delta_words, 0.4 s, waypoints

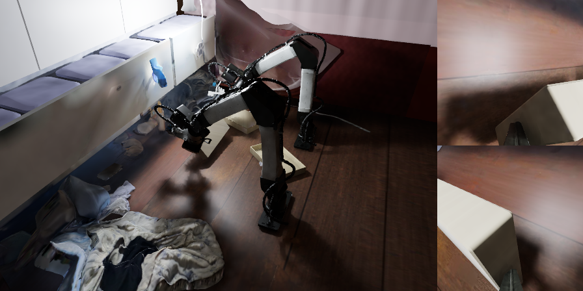R 6 741 1333, -58 73 -37, -5 42 90, 0. L -102 756 1116, -12 77 63, 37 -55 74, 0. Camera 851, 0 56 83, 100 0 0

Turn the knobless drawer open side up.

R left 38 up 18 away 3 tipaway 15 ccw 8 tipleft 21 L left 21 up 29 away 22 tipaway 8 cw 9 tipleft 21
